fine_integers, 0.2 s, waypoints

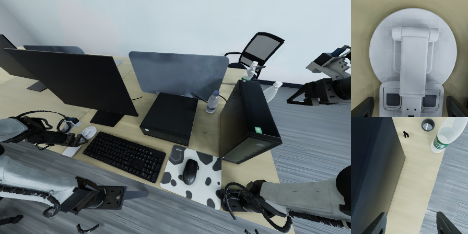R 281 -456 295, 48 7 -88, 6 -100 -4, 60. L 256 549 18, 32 -6 -95, -15 -99 2, 85. Camera 24 -37 543, 60 3 -80, 2 -100 -3
28077,-45596,29531,-29888,-701,-7645,5986,25566,54910,1766,30520,-2253,5036,8534

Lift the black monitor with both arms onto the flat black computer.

29063,-37514,31770,-27863,-2348,-9457,5952,25797,54869,3202,30502,-2372,5159,8534
